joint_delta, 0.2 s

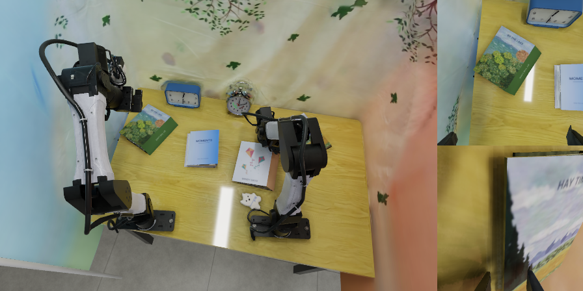R joints 10 105 49 -22 47 -26, 330 -295 25, 27 -69 -67, 40 -55 73, 29. L joints 12 78 98 -85 6 11, 274 276 310, 45 1 -89, 1 -100 0, 92. Camera -199 -29 952, 48 2 -88, 5 -100 0

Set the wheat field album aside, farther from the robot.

R542457539384514587499
